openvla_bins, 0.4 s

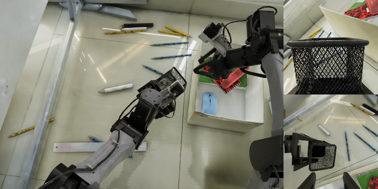R 180 -90 696, -72 9 69, 48 -65 59, 46. L 72 -14 772, 43 -51 74, 63 76 16, 74. Camera 845, 0 -37 -93

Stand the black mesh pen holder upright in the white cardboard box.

128 128 128 128 128 128 127 132 116 126 186 140 160 93
